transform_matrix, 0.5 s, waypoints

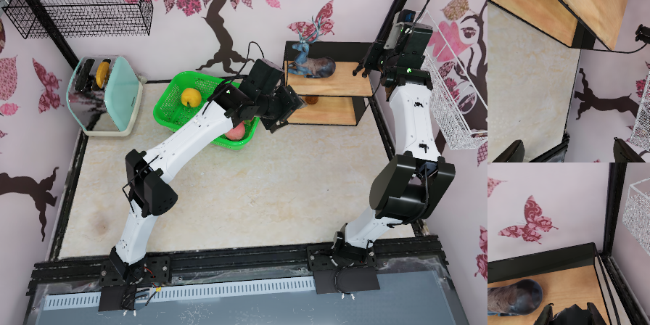R 490 -428 337, 90 -13 -41, -21 -97 -15, 29. L 346 -179 266, 30 -71 -64, 19 -61 77, 70. Camera -140 -16 882, 48 -2 -88, -7 -100 -1
right matrix: 0.377 -0.208 0.902 0.490 -0.222 -0.966 -0.130 -0.428 0.899 -0.152 -0.411 0.337; gripper: 0.029
left matrix: 0.935 0.189 0.299 0.346 0.350 -0.612 -0.709 -0.179 0.049 0.768 -0.638 0.266; gripper: 0.070

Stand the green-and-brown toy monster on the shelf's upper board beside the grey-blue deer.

right matrix: 0.492 -0.249 0.834 0.548 -0.165 -0.968 -0.191 -0.425 0.855 -0.044 -0.517 0.311; gripper: 0.000
left matrix: 0.935 0.190 0.298 0.346 0.350 -0.613 -0.709 -0.179 0.048 0.767 -0.640 0.265; gripper: 0.071
